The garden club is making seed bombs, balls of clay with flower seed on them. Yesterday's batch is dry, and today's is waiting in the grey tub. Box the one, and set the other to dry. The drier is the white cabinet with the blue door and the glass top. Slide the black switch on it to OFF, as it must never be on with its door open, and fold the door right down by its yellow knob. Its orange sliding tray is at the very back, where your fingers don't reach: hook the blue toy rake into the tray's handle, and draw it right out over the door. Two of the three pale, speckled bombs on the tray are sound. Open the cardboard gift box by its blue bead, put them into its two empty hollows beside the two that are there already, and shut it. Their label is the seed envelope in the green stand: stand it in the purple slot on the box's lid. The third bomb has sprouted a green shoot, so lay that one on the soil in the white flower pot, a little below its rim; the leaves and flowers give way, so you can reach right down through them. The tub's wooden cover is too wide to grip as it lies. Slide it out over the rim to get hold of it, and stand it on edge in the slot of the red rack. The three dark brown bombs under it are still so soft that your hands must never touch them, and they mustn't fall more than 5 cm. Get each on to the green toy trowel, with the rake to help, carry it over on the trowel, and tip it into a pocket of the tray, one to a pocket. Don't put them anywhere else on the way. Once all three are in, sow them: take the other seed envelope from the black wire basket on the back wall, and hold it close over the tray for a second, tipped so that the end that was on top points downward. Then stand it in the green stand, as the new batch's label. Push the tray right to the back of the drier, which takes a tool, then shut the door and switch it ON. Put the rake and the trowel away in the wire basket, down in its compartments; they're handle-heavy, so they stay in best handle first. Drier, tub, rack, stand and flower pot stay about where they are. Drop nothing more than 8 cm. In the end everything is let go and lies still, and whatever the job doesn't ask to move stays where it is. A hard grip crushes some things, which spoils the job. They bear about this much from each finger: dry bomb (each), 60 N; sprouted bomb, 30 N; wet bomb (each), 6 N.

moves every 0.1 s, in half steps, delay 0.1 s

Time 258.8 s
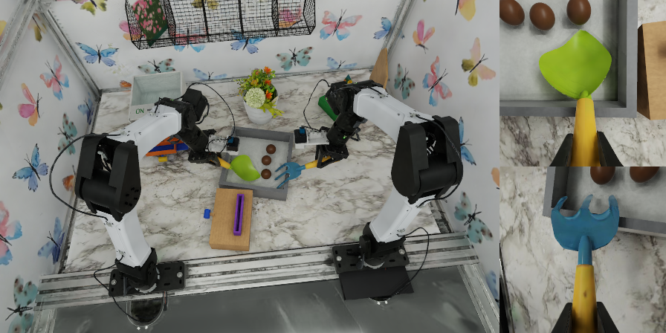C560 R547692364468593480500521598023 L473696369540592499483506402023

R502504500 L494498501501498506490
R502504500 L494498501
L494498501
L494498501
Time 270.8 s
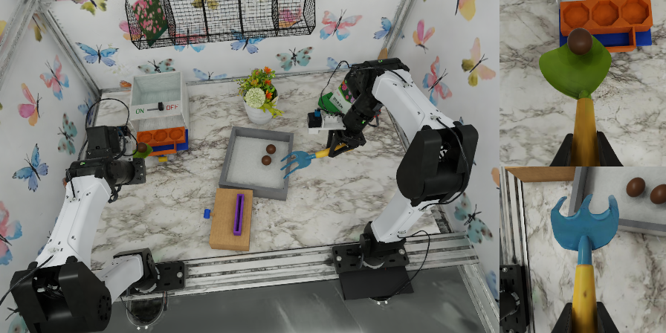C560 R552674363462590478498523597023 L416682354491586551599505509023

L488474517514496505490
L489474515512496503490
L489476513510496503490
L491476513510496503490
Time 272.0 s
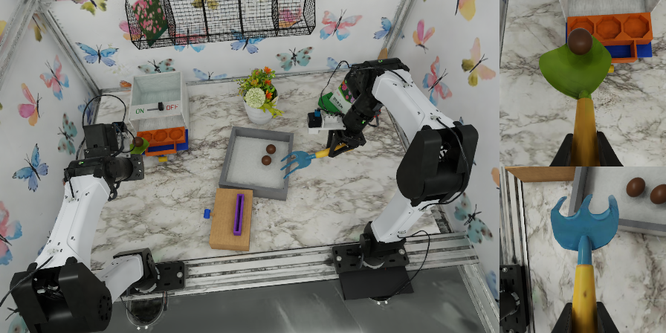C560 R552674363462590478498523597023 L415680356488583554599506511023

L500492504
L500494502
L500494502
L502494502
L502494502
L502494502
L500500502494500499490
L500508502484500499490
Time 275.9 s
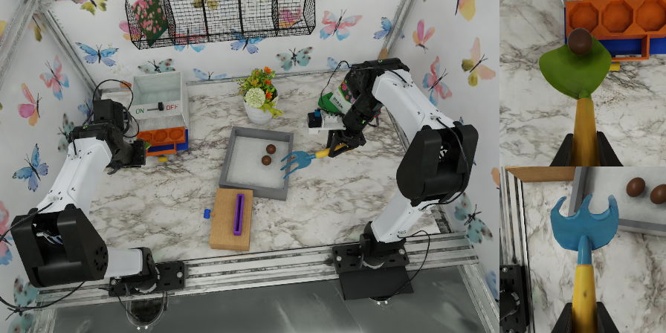C560 R552674363462590478498523597023 L414681362488593535599509512023

L500504498
L500504498
L500504498
L500504496494500499490
L501502494488500499490
L502498496486498499490
L502494500488498501490
L500492500488498501490
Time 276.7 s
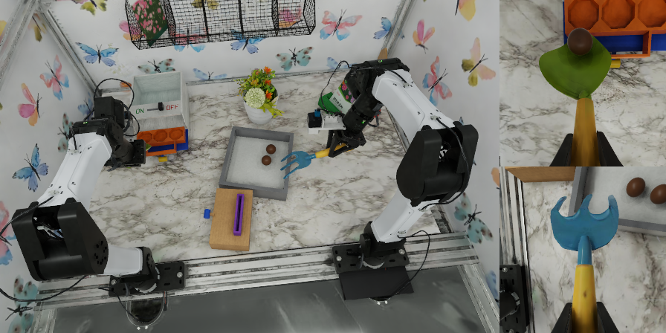C560 R552674363462590478498523597023 L415681363488594531599509512023

L500494498488498501490
L498494498488498499490
L500494496488498499490
L500494496486498499490
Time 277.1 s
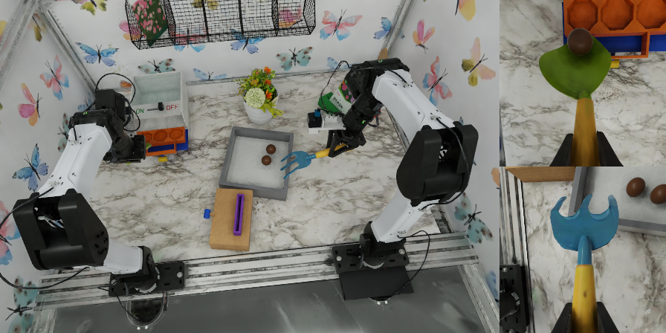C560 R552674363462590478498523597023 L415680364488596527599509511023

L500494498486496501490
L500496498486496501490
L500498496486496501490
L499498494486498499490
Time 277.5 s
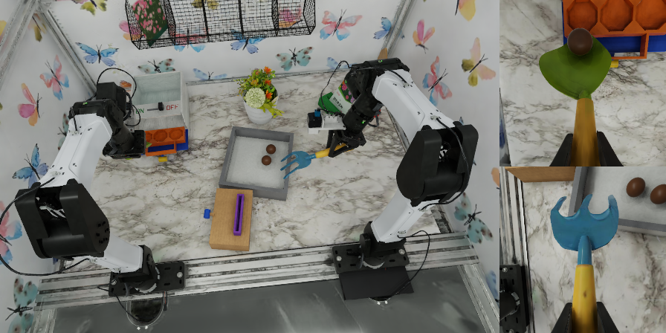C560 R552674363462590478498523597023 L415678365488597522599510511023

L498496496486498499490
L498496496486498499490
L500496496486498501490
L500498498488498501490
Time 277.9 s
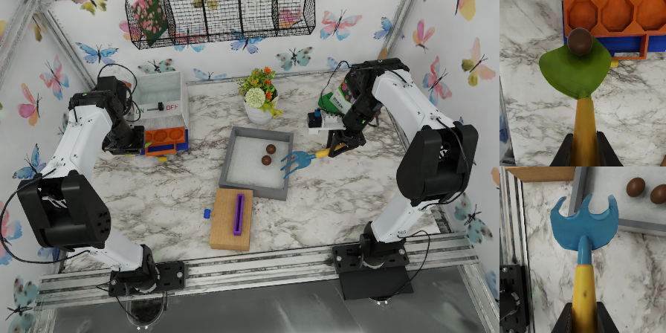C560 R552674363462590478498523597023 L415677367488598518599510511023

L500498500490498501490
L498498502492498499490
L498500498492498499490
L499502494494498499490
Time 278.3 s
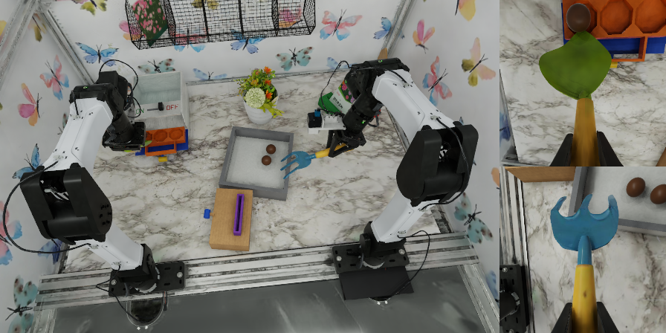C560 R552674363462590478498523597023 L415675368488598516599510511023

L499506490494498499490
L499506490494498499490
L499506490494498499490
L499506490494498499490
L499506490494498499490
L499506490494498499490
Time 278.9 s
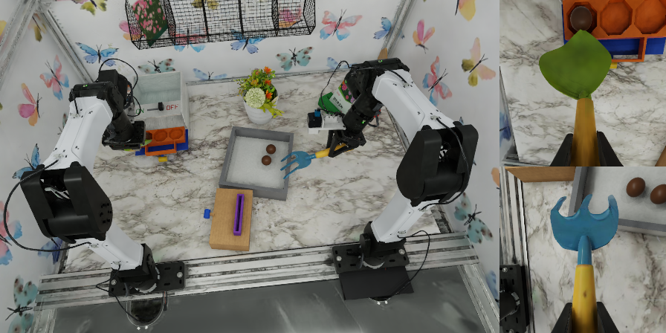C560 R552674363462590478498523597023 L415675369488598515599510511023

L499506492494498499490
L499504494
hold
hold
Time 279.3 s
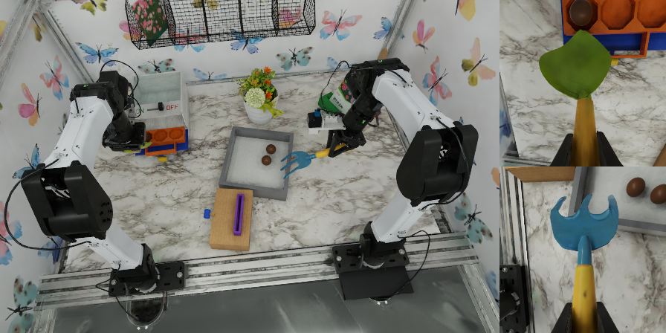C560 R552674363462590478498523597023 L415676368489599513599510511023

hold
hold
R500502504500502498490 L505488490516508499490
R499504510502504496490 L512478481532518499490
R499506514502504496490 L538478477537544495490
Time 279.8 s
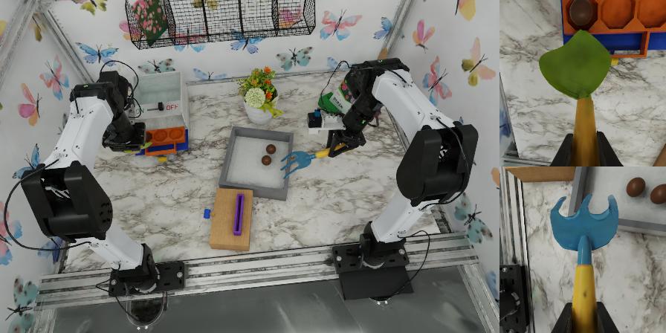C560 R552675363462590478498523597023 L415676367488598514599510510023

R501506516502506496490 L562472486535568491490
R500506518503506494490 L575482511527582488490
R500504520505506494490 L584500522517590488490
R500502520505504494490 L586508526513592487490
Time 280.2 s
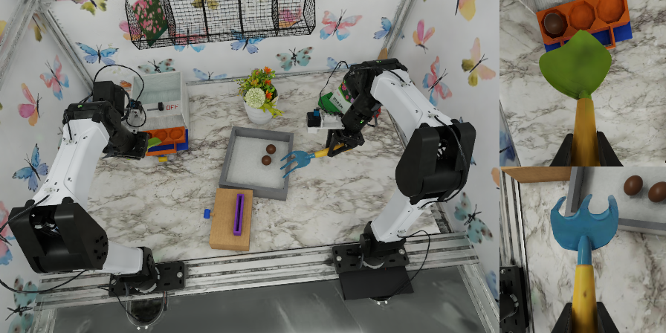C560 R552676364462590478500524597023 L422672363497596529599507485023

R500502522507504495490 L588508526513592487490
R500500522507504493490 L588512528513592487490
R500500526509504493490 L587510532515592487490
R500498526509504493490 L587508536517592486490
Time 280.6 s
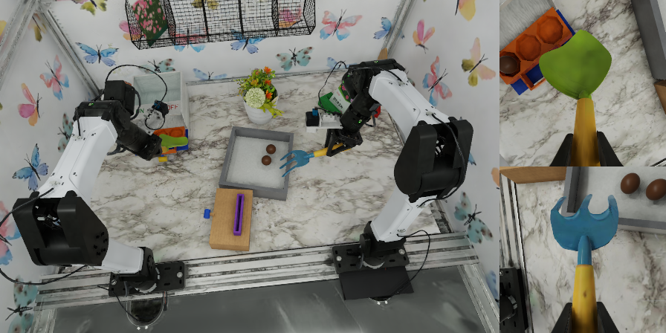C560 R551677365463590478501524597023 L433675366515595528584503447023

R500500526509504493490 L586504542517592486490
R502500526507504493490 L586504544520592484490
R502500526507504493490 L586506542518592484490
R501498528509504493490 L585510536516592481490
